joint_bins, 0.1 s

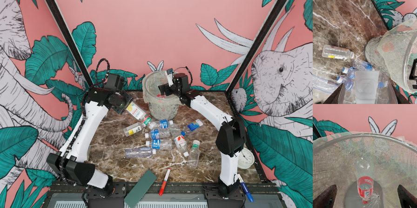R joints 30 115 105 -14 1 2, 531 -8 285, 80 43 -42, 46 -89 -2, 89. L joints -20 86 100 -69 1 -65, 350 202 315, 54 -17 -82, 60 -61 52, 60. Camera -118 50 884, 64 0 -77, 1 -100 1

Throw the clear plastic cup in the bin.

128 123 136 106 129 136 251 128 128 128 128 128 128 106
